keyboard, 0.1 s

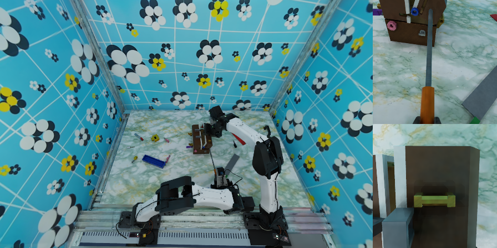R 126 771 566, -32 89 31, 94 33 2, 51. L 152 785 300, -10 46 88, 99 -7 14, 12. Camera 883, -1 77 64, 100 1 0

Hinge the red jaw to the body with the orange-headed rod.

R> x40 L> d3 f3 k1 e1 x12
